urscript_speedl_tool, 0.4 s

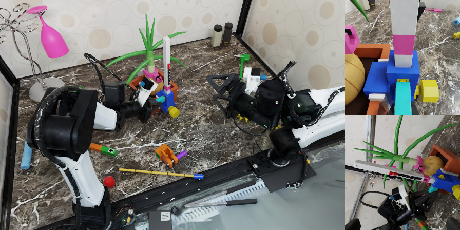R 121 483 484, -69 13 71, 30 94 13, 94. L -58 638 564, 73 38 57, 62 0 -79, 14. Camera 730, 0 78 62, 100 0 0

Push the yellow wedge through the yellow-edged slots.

speedl(in_tool([0.000, 0.000, 0.000, 0.00, 0.00, 0.00]), a=5) # right
rq_move(1) # right
speedl(in_tool([0.000, 0.001, 0.002, 0.00, 0.00, 0.00]), a=5) # left
rq_move(255) # left
